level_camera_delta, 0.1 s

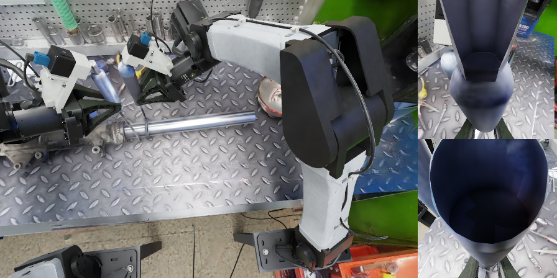R -129 433 274, -84 42 -35, -31 17 94, 22. L -164 378 222, 78 41 47, 56 -12 -82, 21. Camera 552, 4 93 38, 100 -5 0

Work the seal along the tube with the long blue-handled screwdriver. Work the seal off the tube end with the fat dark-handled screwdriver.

R500500500500500500478 L504497509501502501479
